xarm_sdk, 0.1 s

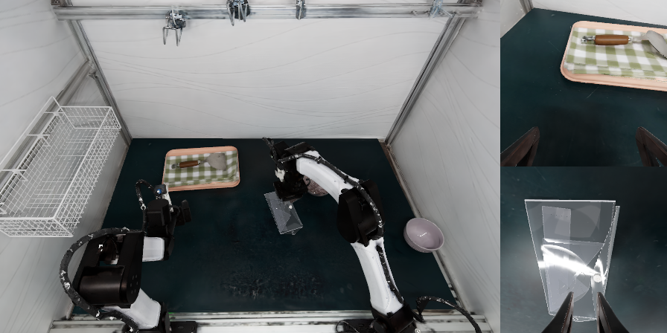R 405 -81 55, 0 1 -100, 27 -96 -1, 23. L 383 328 64, 86 11 -49, 15 -99 5, 95. Camera -129 61 886, 64 -1 -77, -1 -100 0
right.set_servo_cartesian([404.9, -80.5, 55.4, -179.4, -0.2, 15.9])
right.set_gripper_position(204)
left.set_servo_cartesian([383.2, 328.1, 63.5, 174.6, -60.2, 13.4])
left.set_gripper_position(850)

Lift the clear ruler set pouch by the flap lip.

right.set_servo_cartesian([402.4, -91.6, 35.0, -179.5, -0.5, 15.8])
right.set_gripper_position(202)
